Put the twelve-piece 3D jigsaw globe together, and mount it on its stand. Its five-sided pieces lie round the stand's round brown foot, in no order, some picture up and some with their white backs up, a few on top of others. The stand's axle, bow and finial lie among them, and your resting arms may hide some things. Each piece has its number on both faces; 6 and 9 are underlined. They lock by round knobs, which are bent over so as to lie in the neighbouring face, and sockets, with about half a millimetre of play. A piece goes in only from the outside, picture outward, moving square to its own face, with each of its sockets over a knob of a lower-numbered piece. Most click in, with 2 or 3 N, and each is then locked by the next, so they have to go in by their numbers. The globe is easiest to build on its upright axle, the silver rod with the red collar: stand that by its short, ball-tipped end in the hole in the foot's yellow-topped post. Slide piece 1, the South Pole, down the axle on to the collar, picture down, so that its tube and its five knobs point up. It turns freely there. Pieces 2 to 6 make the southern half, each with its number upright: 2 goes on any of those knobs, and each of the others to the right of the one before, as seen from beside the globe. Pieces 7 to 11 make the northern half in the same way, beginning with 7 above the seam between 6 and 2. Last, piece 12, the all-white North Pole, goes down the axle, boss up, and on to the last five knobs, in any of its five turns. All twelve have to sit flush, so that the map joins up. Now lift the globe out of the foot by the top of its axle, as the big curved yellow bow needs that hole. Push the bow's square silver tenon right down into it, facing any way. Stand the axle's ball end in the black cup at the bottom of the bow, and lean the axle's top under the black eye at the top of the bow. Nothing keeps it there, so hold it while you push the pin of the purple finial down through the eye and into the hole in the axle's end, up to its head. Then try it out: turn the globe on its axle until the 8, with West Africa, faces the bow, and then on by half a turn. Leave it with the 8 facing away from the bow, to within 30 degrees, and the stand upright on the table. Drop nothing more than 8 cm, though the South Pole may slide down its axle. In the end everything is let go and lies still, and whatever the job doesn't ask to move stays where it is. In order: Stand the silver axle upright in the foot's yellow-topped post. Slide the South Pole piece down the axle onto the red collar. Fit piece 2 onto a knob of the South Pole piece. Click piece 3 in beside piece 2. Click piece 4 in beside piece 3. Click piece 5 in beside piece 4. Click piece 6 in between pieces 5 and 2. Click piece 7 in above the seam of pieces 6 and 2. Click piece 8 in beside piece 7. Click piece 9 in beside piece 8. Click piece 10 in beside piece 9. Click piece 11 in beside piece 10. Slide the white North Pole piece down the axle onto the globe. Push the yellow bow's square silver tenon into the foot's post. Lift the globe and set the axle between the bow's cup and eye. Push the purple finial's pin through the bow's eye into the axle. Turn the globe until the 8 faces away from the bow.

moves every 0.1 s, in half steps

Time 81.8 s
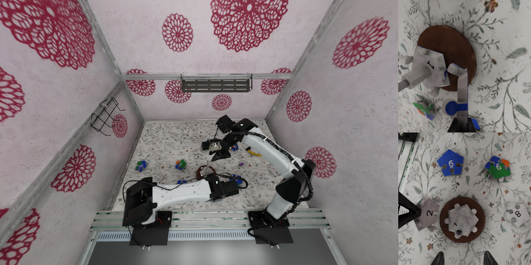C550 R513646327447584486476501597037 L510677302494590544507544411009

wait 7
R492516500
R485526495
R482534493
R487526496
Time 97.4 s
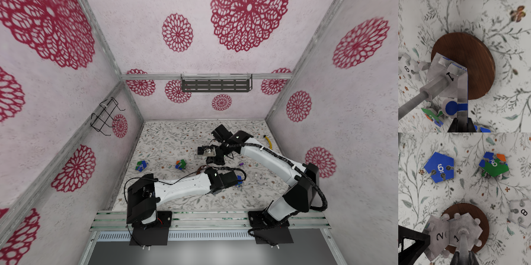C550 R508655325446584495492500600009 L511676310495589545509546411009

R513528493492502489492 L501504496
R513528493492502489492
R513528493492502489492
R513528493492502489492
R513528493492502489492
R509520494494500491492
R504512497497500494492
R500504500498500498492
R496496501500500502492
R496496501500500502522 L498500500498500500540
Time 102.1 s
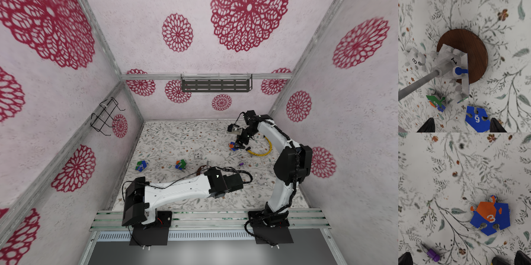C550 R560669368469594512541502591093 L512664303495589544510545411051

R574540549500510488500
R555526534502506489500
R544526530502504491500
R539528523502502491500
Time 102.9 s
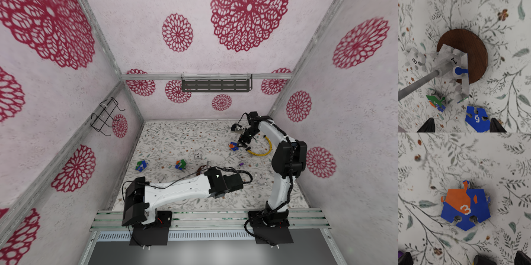C550 R569677376473595514547500588093 L512664303495589544510545411051

R511530506
R510534500497500494500
R510534498495500495500
R510536498495500495500
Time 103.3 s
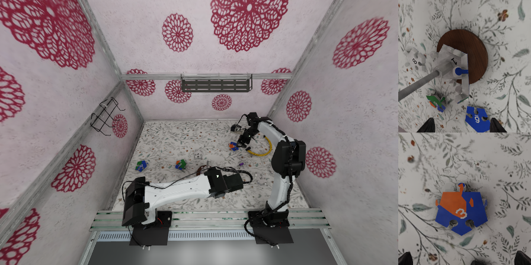C550 R569680377473595516547499588093 L512664303496589545510545411051

R510536498495500495500
R509530496495500495500
R509524494495500495500
R511518494497500494500
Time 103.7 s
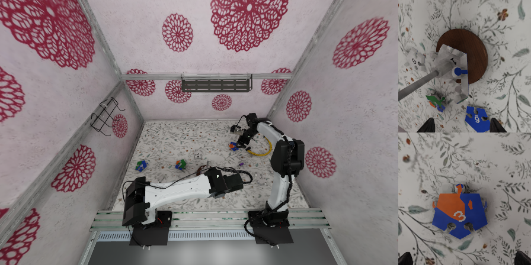C550 R569682378473595516547499588093 L512664303495589544510545411051

R511518492495500495500
R511516492495500495500
R511514492495500495500
R508514490495500495500
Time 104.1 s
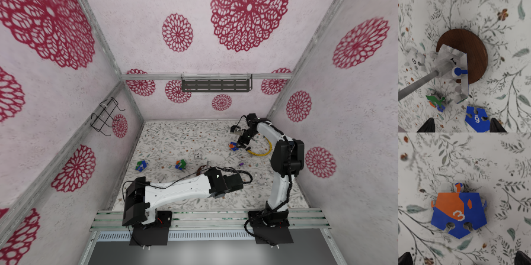C550 R570683378474595515547498588093 L512664303495589544510545411051

R506512491
R505508493
R504504497
hold
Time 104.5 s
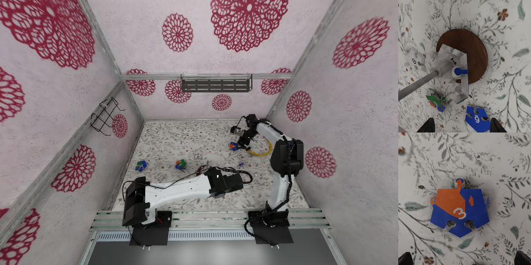C550 R570684377476596514547499588093 L512664303495589544510545411051

hold
hold
hold
hold
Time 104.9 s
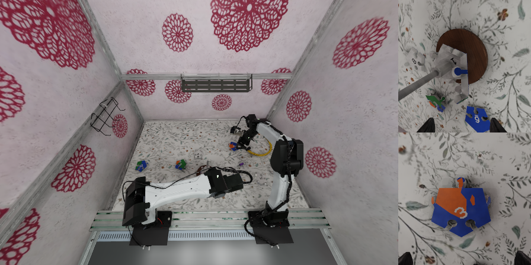C550 R570684377476596513547500588093 L512664303495589544510545411051

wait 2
R494516501
R490530502
R491540504
R487540507
R486530511
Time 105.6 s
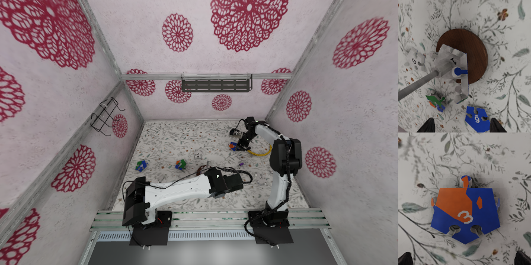C550 R570690376476596511546501589093 L512664303495589544510545411051

R486522513507500503500
R488516514507502503500
R490518512
R490518512
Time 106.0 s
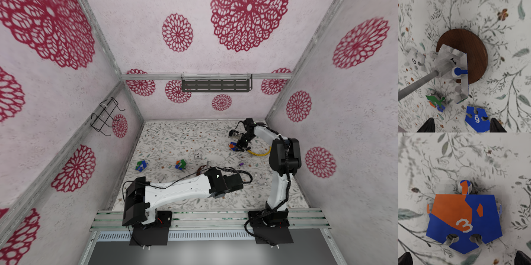C550 R569693376476596513546500589093 L512664303495589544510545411051

R488520510
R487516508
R489510506
R491504506
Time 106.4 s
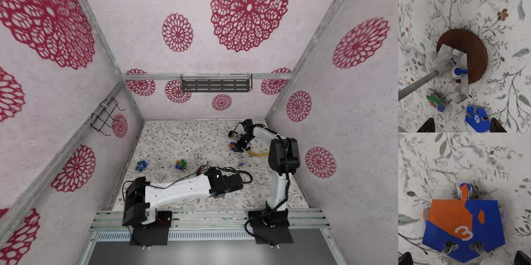C550 R569695377476596513546500589093 L512664303495589544510545411051

R493502505
R493500505
R493502503
R494500501
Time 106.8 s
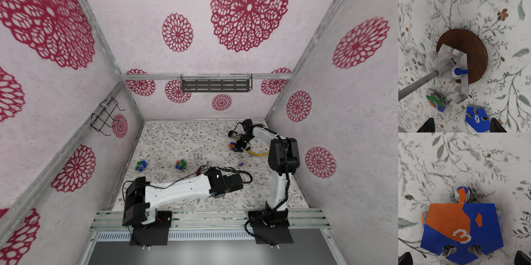C550 R568695377476596514547499588093 L512664303495589544510545411051

hold
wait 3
R498502500
R496506501498498500500
R494510501
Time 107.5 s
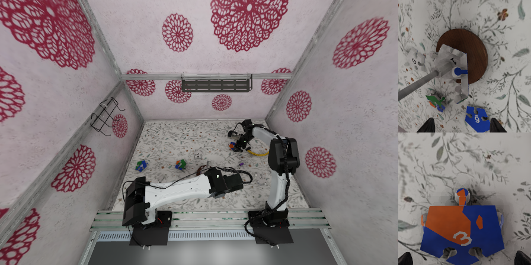C550 R568695378475596514547499588093 L512664303495589544510545411051

R494514501
R493514503
R493512505
R495508505
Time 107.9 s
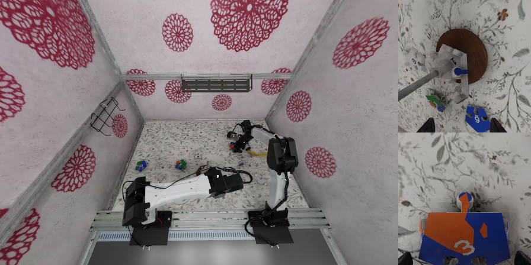C550 R567698378475596513547500588093 L512664303495589544510545411051

R496506503
hold
hold
hold
hold
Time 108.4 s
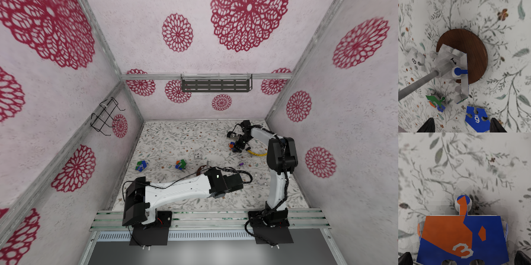C550 R567698378475596514547499588093 L512664303495589544510545411051

R500502498500500500460
R500502498500500500460
R500500500500500500460
R500500500500500500460
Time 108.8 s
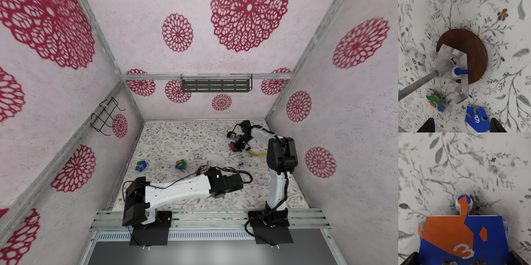C550 R567698378475596513547500588080 L512664303495589544510545411051

R500500500500500500460
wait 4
R500480498 L492468501492490489500
R500458498 L484436503484480479500
R487432496507504503490 L485408505476472470493
R473406499513508506490 L487388507474466460493
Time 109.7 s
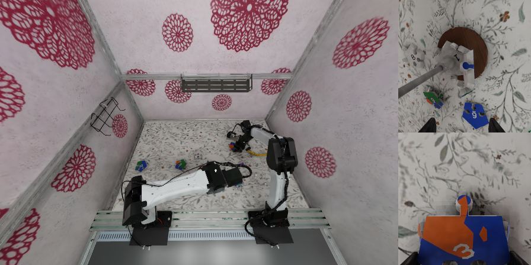C550 R566697377475596512547502588080 L511658305498592539519539410047

R451384499527514513490 L493396505471464457491
R438370495536518520490 L496416503470466459495
R433374490540522527490 L510438508468468461493
R432382496542522531490 L521450514470470461495
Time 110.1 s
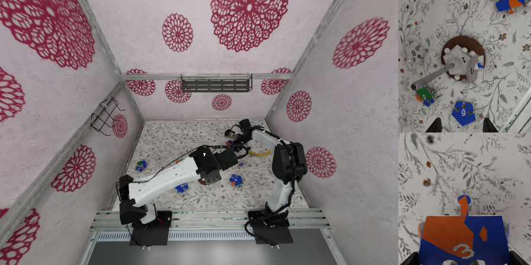C550 R557685372470593523553496584080 L512646309510595529540523411038

R450404507535518526490 L524464510476478468500
R452404507536518528490 L532476518476478468495
R450400503536518532490 L540478527475478466500
R457408500534514528490 L538476529480480467500
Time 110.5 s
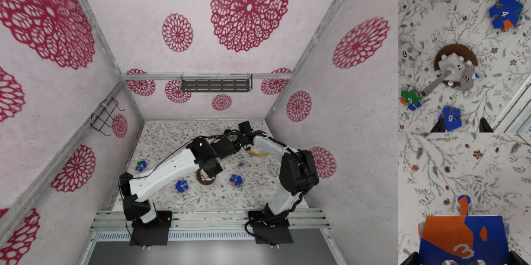C550 R551679369465587533560494580080 L514644312517596522551511415033

R453396497535514534490 L546466538481480463500
R450388495538514538490 L551460543482480457500
R460402495533512533490 L546462540485482462500
R457396490535510536490 L545458546484482458500
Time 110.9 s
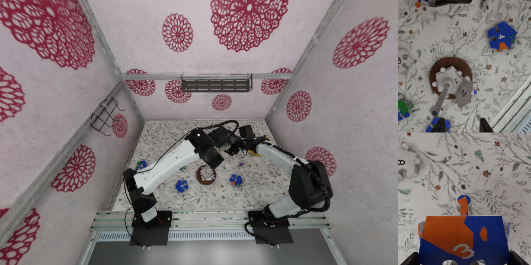C550 R544671362455578544566495575080 L518642320527595516562496421033

R455392486536510542490 L548452552483482454500
R463406489533508535490 L543454547488484459500
R461398485532506539490 L541450553488484457500
R463394489534506538490 L540448550488486457500
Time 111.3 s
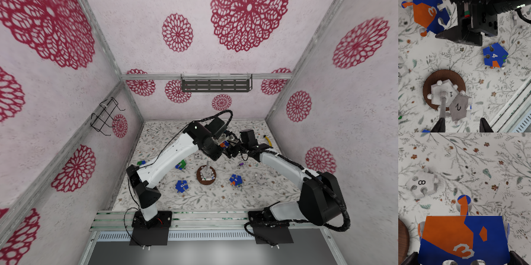C550 R539666356447568550569500573080 L521639327538591513568482429033

R468402482532506539490 L540446551490488455500
R471404485529504535490 L532448551492490459500
R477408494528504531490 L530450541493492465500
R482414499528502527490 L531450533496496466500
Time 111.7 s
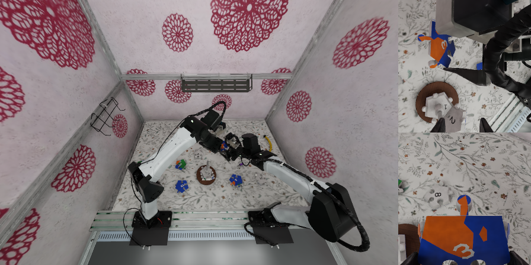C550 R536661351441560554570505571080 L523635335548587512570470435033

R484422499525502526490 L528452529498496470500
R486424501524502522490 L523456524499498472500
R486426503524502522490 L521456525499498474500
R488426502524502520490 L521458525501498473500
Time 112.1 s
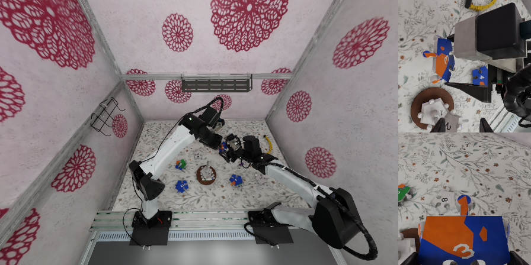C550 R534659349438555555570508571080 L524634338553584512570465438033

R490426502524502520490 L521458525501498475500
R488426502526500518490 L521458523501498475500
R491428506525500516490 L520462519502500479500
R492432510523500514490 L519464515503502481500
